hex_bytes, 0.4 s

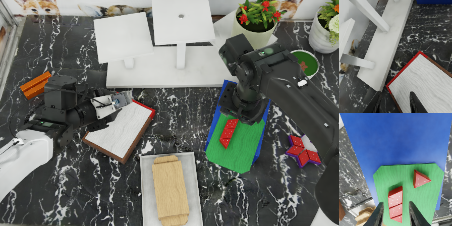R 161 710 340, -2 100 4, 89 4 -45, 37. L -150 728 392, 54 59 60, 33 51 -80, 39. Camera 836, -1 90 44, 100 1 0

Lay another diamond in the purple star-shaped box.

7F37FF804800800800946800800800800800800907
